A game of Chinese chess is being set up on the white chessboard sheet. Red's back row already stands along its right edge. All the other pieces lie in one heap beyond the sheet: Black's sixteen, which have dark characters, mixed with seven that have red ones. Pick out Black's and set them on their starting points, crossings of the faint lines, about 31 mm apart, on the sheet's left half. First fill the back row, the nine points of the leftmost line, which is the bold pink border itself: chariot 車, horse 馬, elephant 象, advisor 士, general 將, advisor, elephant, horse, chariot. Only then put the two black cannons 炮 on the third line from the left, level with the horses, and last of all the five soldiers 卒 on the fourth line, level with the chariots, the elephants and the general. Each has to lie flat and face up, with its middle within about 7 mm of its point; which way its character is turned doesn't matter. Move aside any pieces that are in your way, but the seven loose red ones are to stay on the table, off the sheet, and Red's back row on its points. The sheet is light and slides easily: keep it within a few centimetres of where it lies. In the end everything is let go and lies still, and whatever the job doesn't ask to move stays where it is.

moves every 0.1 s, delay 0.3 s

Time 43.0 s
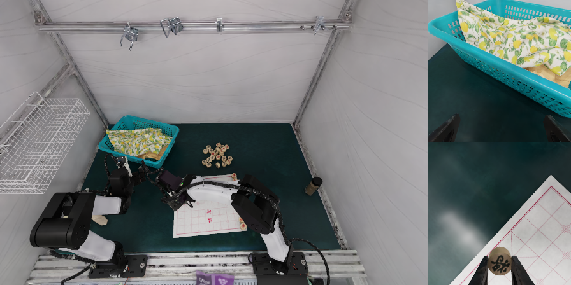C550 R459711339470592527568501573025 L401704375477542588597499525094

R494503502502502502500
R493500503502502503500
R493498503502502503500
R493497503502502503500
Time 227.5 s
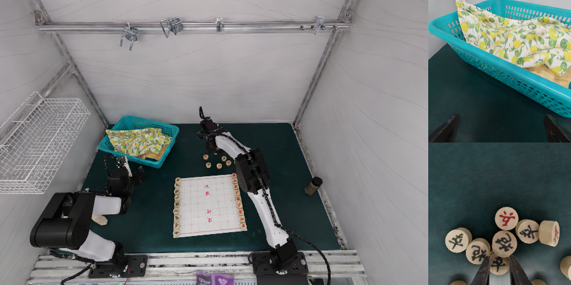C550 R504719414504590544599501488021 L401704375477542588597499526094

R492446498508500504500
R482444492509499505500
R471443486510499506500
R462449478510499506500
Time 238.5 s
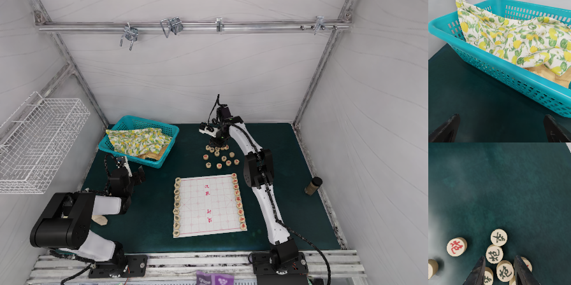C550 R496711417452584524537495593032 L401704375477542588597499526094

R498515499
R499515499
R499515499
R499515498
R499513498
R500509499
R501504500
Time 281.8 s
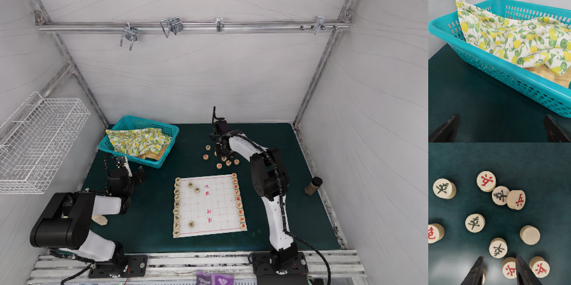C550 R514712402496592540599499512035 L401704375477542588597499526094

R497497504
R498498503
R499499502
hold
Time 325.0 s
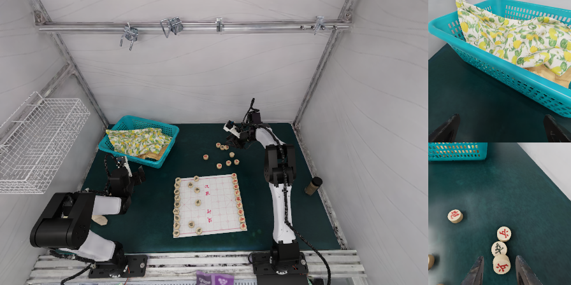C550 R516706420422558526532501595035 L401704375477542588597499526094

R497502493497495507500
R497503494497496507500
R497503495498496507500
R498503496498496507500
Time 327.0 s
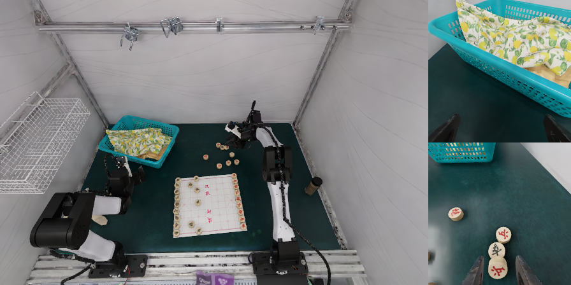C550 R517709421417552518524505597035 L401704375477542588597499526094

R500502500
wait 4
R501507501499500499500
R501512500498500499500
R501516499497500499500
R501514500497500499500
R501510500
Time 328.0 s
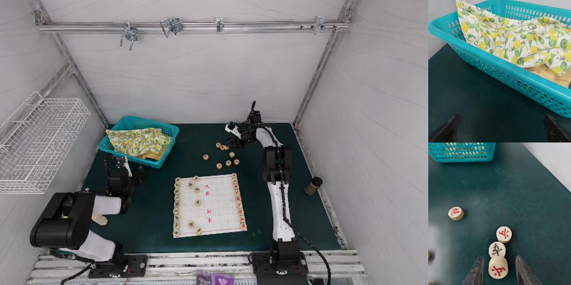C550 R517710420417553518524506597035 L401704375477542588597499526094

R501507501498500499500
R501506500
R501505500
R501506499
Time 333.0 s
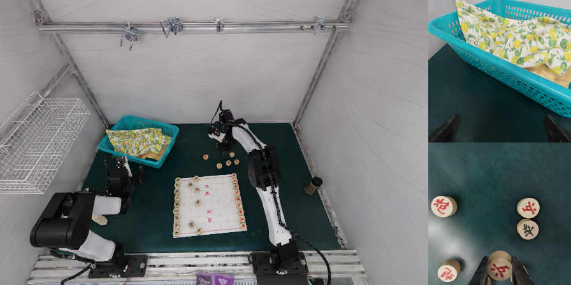C550 R511714409477595521563498578025 L401704375477542588597499526094

R498502500
hold
hold
hold
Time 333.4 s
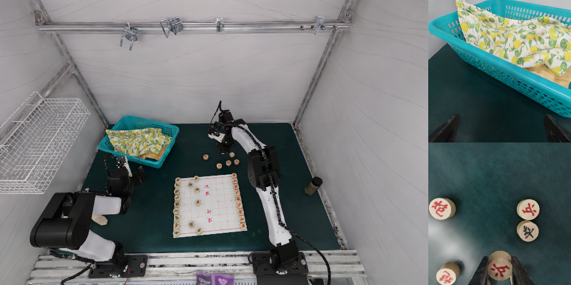C550 R511714409478595522563497577025 L401704375477542588597499526094

R500498501
R500498501
R500498501
R500498501
R500498501
R500498501
R501503500499500499500
R501508499498500499500
R502513497497500498500
R502517494495500498500
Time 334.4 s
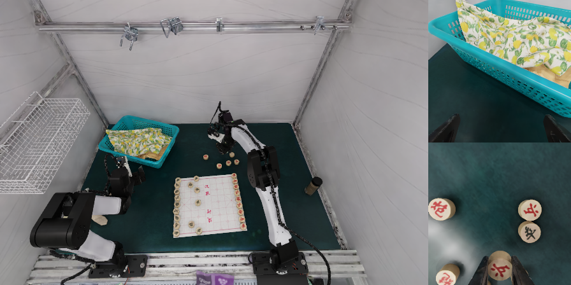C550 R511715409478595522563497577025 L401704375477542588597499526094

R502515494496500498500
R502511495496500499500
R502505495
R501503496
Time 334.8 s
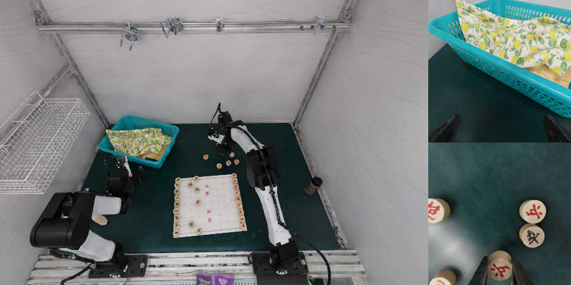C550 R511719409479596520563498577025 L401704375477542588597499526094

R501502496
R501502496
R501502496
R501501496
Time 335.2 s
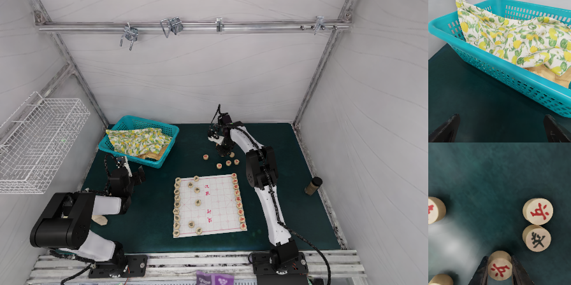C550 R511720409479596519563498577025 L401704375477542588597499526094

R501501496499500499516
R501501497499500500516
R500501498499500500511
R500501498
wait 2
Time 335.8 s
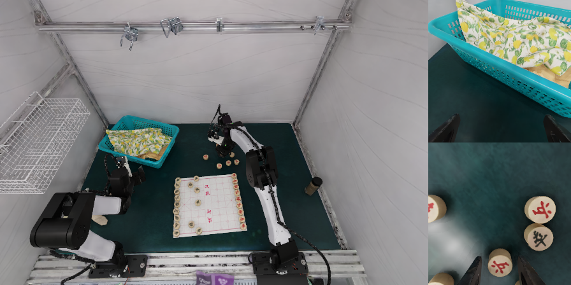C550 R511720409479596518563499577040 L401704375477542588597499526094

R499492501502500501500
R499483503504500501500
R498472505506500502500
R497460507508500503500
R498456511509502503494
R498453515510505504494
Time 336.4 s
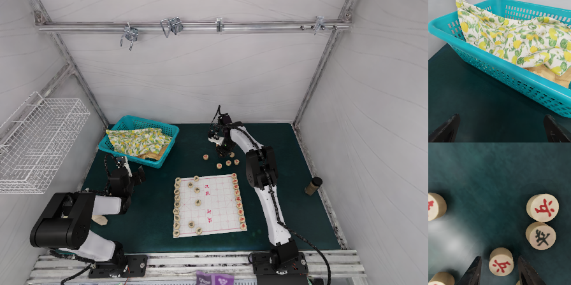C550 R511721408480596517563499577040 L401704375477542588597499526094

R499457520510511505500
R501463522510517506500
R503468523510522506500
R502470525512524507500
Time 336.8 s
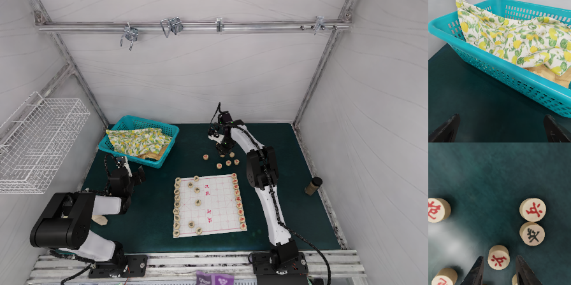C550 R511717410479596520565498576035 L401704375477542588597499526094

R503472526513525507500
R503473527513526507500
R503475529513523506500
R502476529513518506500
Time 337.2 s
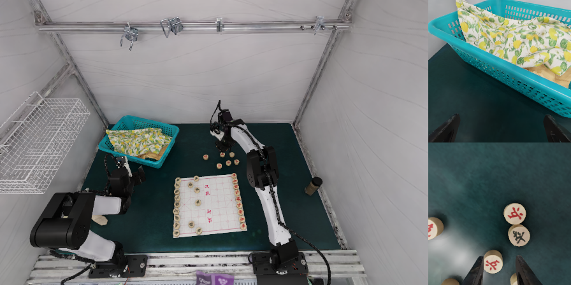C550 R511716413480594527578499562035 L401704375477542588597499526094

R503479526511514505500
R502481521510510504500
R501485516508506502500
R500489513507504501500
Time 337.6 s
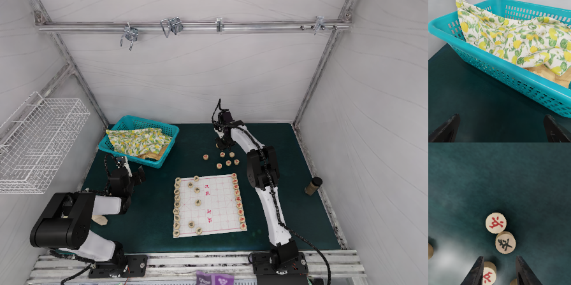C550 R512715418483592535589500546035 L401704375477542588597499526094

R501493511505503501500
R501496511505502500500
R501497510504501500500
R501497510504501500500
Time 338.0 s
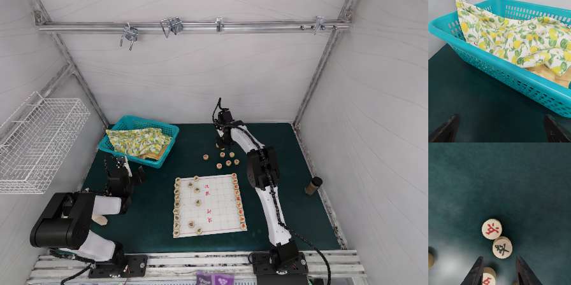C550 R512714420483591538591500541035 L401704375477542588597499526094

R501497510505501500500
R500495510505501500500
R500494510505501500500
R501494510505501500500
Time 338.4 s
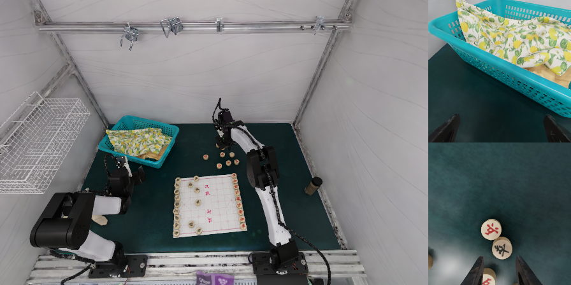C550 R512715420483591538592500540035 L401704375477542588597499526094

R500494509504501500500
R500495507503501501500
R500496505
R499498503
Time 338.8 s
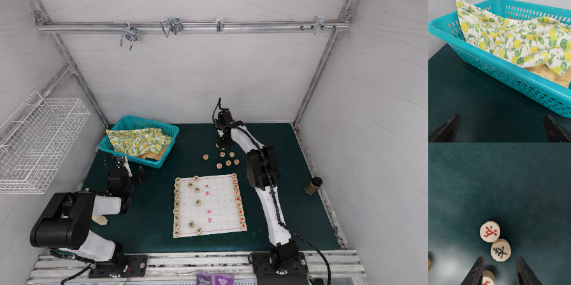C550 R512715421484591539592499540035 L401704375477542588597499526094

R500499501
R500499501
hold
hold
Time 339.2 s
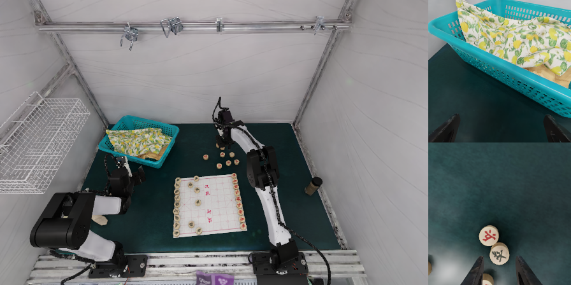C550 R512714422483590541592499539035 L401704375477542588597499526094

hold
hold
R501501499
R501507498499500499500
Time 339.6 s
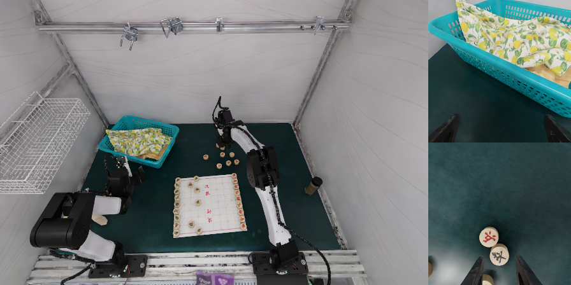C550 R512713422483589542592499539035 L401704375477542588597499526094

R502514497497500499500
R502518496497500499500
R502521495496500498500
R502517496497500499500
R502514496497500499500
R502510497
R502507497
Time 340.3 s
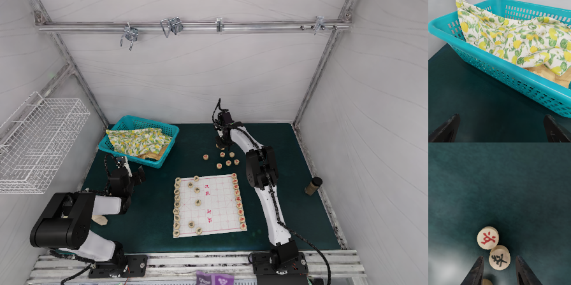C550 R512717422484590540592499539035 L401704375477542588597499526094

R502505497
R502504498
R502504498
R501504498
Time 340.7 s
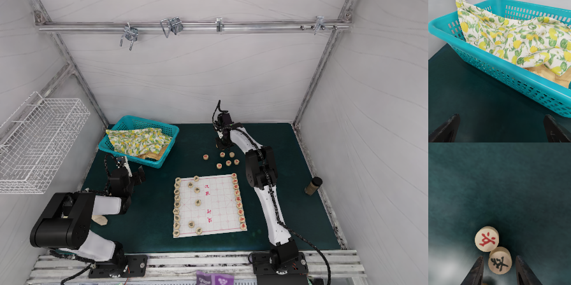C550 R512719422484591539592499539035 L401704375477542588597499526094

R501504498
R502504498
R501504498499500499485
R501504498499500499485
R501503498499500500492
R501503498499499500495
R501503498499499500495
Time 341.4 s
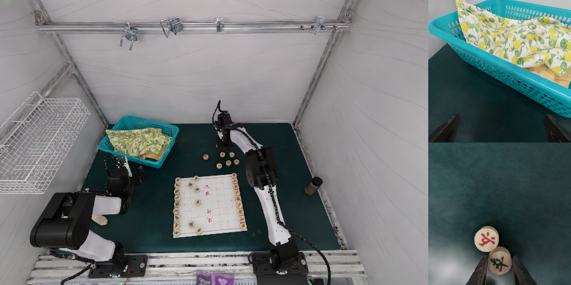C550 R512719421484591538592499539026 L401704375477542588597499526094

R501502498499500499495
R501493500501500500505
R501483502503500501500
R500470503505499501500
R499457504507499502500
R496453494507501502500
R492448485506502503500
R486447475507504503500
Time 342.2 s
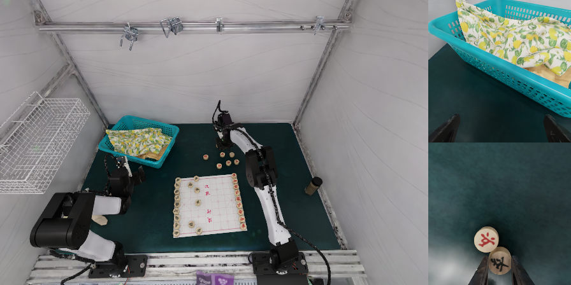C550 R512719422484591539592499539025 L401704375477542588597499526094

R480448473508507504500
R476454471508507504500
R475459471509508505500
R479462471509509505500
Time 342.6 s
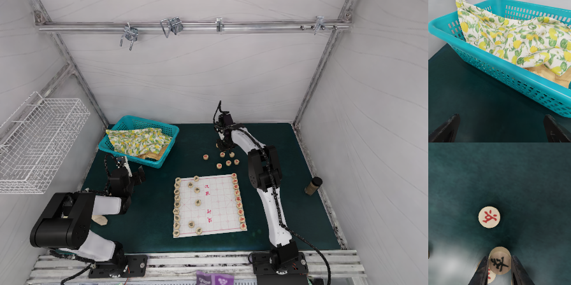C550 R513715414486592537593499536025 L401704375477542588597499526094

R481464470508510505500
R483463484509508505500
R482464484509509506500
R483467479509509505500
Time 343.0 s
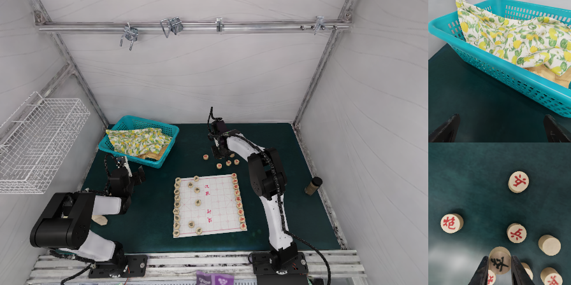C550 R508713400488592536595500531025 L401704375477542588597499526094

R483470469507510505500
R483469479508508505500
R482469480508508506500
R483471478508510505500
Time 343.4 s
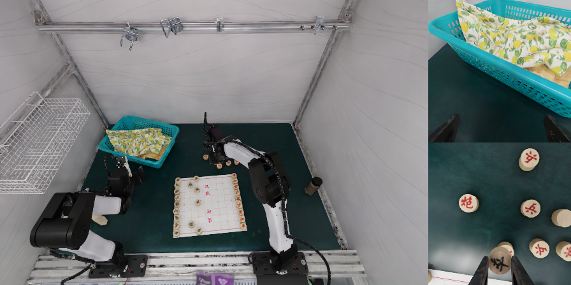C550 R504711388491592537597500524025 L401704375477542588597499526094

R484473469507511505500
R484473478507508505500
R484473477507509505500
R485475475507510505500
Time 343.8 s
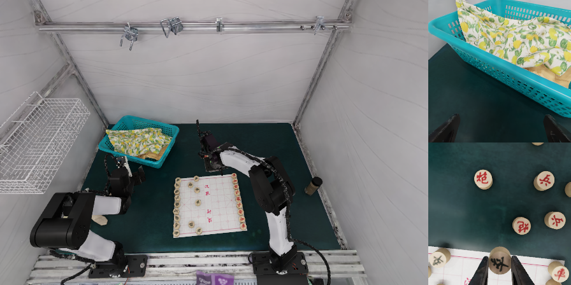C550 R500710380492592538598501518025 L401704375477542588597499526094

R486478467506511505500
R487477475506508505500
R487478476506509505500
R488480473505510505500
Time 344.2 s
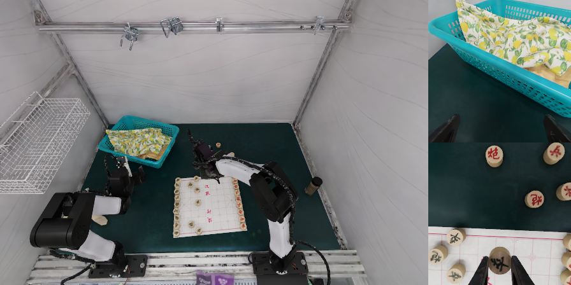C550 R496709369493592539599502512025 L401704375477542588597499526094

R488482466505511504500
R489482472504509504500
R490482473504510504500
R492484471504511504500
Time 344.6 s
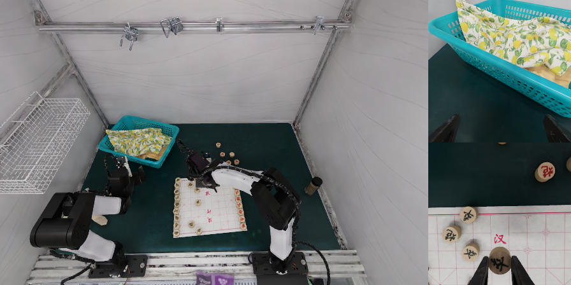C550 R491709357494591540600504505025 L401704375477542588597499526094

R492486464504512503500
R493485471504509503500
R493487472504510503500
R495488472504511503500
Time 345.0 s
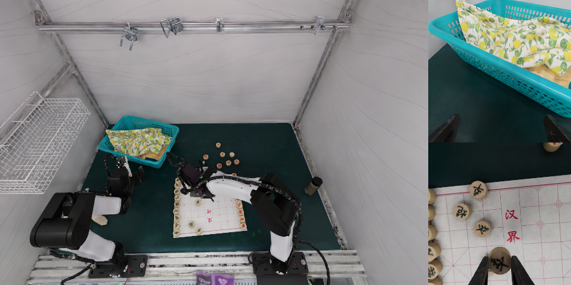C550 R487709348495591541600506499025 L401704375477542588597499526094

R495489469503511503500
R496489474503508503500
R498490481503508502500
R500492485504507502500
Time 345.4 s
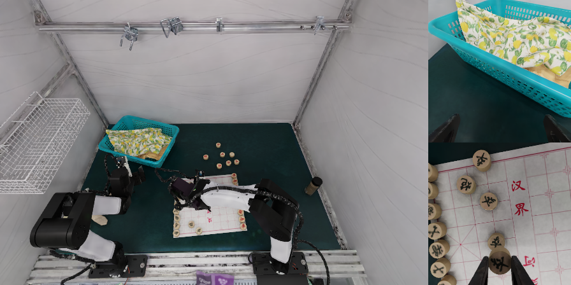C550 R483710337497591541599507493025 L401704375477542588597499526094

R500492487504506501500
R500494487504504501500
R500492492504504500500
R503495496503503499500
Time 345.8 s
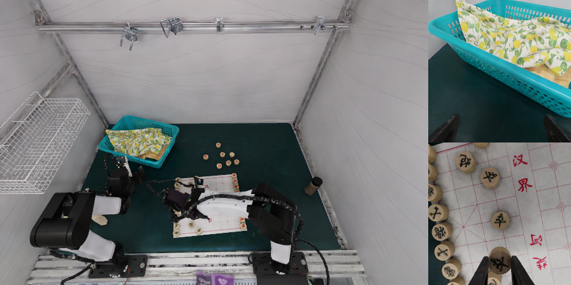C550 R481711330497591540599509487025 L401704375477542588597499526094

R503496499503502498500
R504499499503501497500
R504502499503501496500
R504504498502501496500
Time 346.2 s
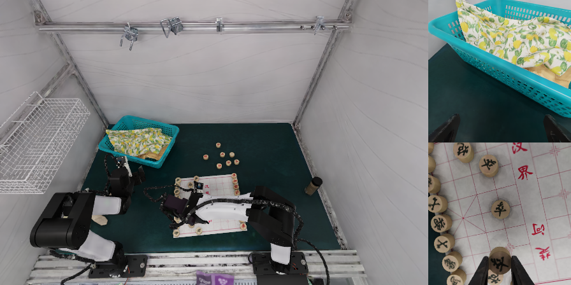C550 R481712327497591541598510485025 L401704375477542588597499526094

R504501499502501496500
R503498499503500497500
R502495500503500498500
R502494500503500498500
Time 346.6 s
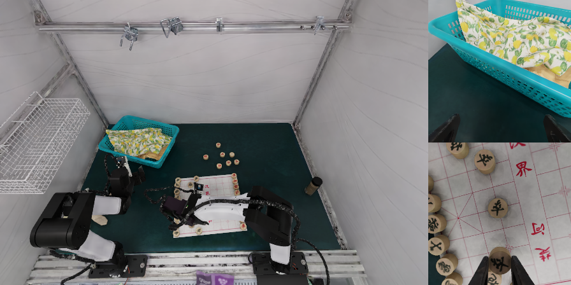C550 R481714326499592540598508484025 L401704375477542588597499526094

R502494500503500498500
R502494500503500498500
R502494501503500499500
R501495501
R501495502
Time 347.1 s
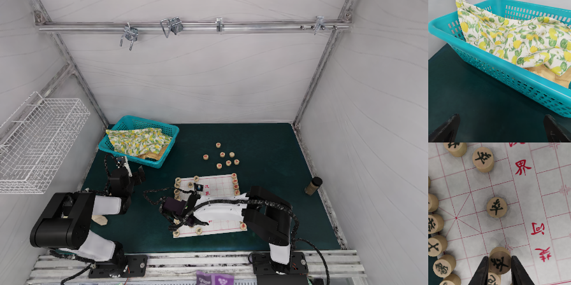C550 R481715326500591540598507484025 L401704375477542588597499526094

R500496501
R499496500
R498496500
R498496500
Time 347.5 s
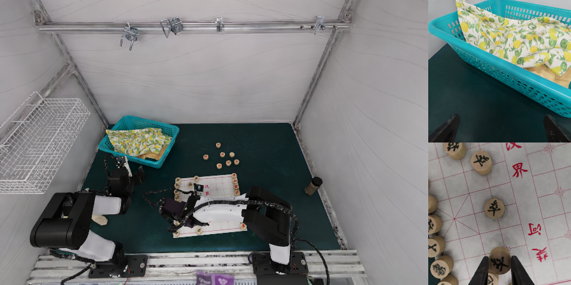C550 R482714326502591542599506484025 L401704375477542588597499526094

R498496500
R498496500
R498497500
R498497500
R498498500
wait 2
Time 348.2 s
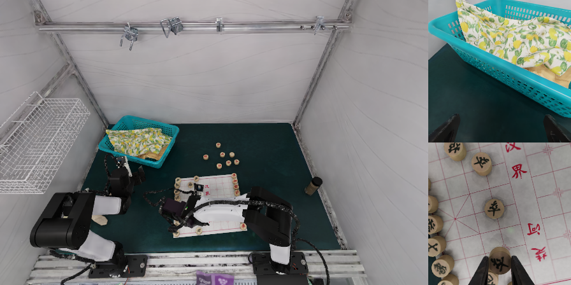C550 R482714326501590543598506484025 L401704375477542588597499526094

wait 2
R502505501499500498500
R505509502499501496500
R506514501498501495500
R507519500497500493500
R507521500497500493500
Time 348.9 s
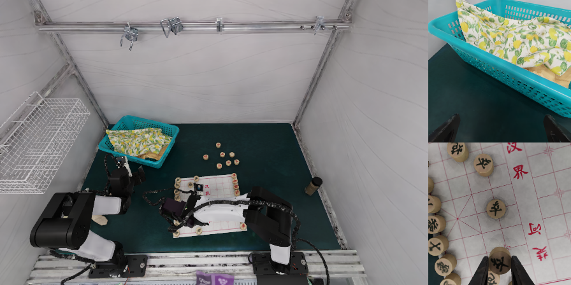C550 R482713326501590543598507484025 L401704375477542588597499526094

R508521499497500493500
R506517499498500494500
R506514500498500495500
R506513500498500495500
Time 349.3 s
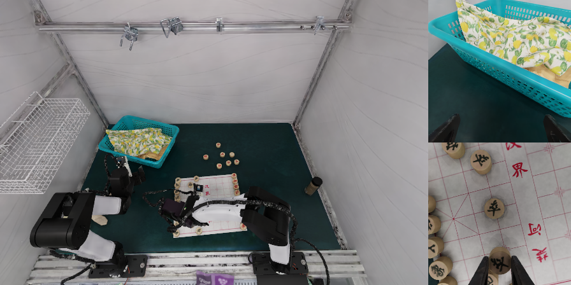C550 R482715326503591542599504484025 L401704375477542588597499526094

R505512500498500496500
R505512500498500496500
R505512500498500496500
R505510500499500496516
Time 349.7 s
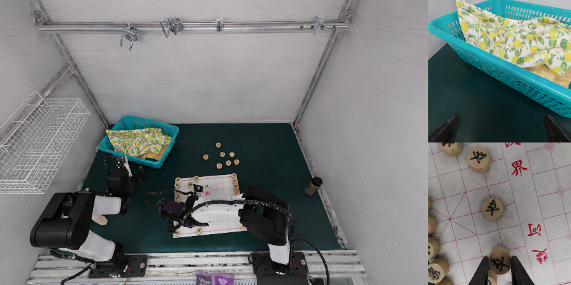C550 R482716326504591542599503484025 L401704375477542588597499526094

R503506500499500498516
R502503500499500499511
R502501501
hold
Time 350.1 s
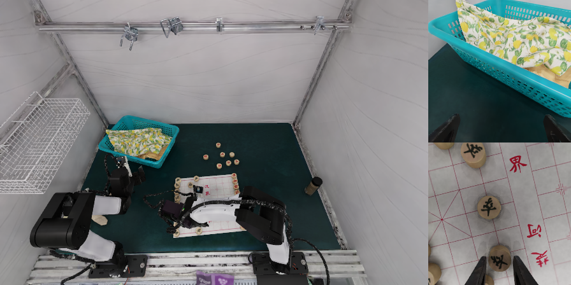C550 R483718326506591541599500484034 L401704375477542588597499526094

hold
R498492499501499502500
R495483500502499505500
R493468501503499509500
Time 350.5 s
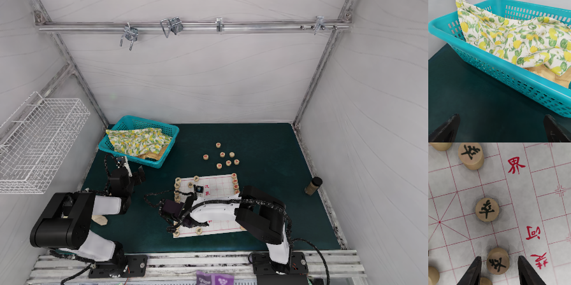C550 R484718327507591541599500483040 L401704375477542588597499526094

R490454502504499513500
R496448507504497511500
R504451512502495507500
R516462518501492503540
R526469521499490500540
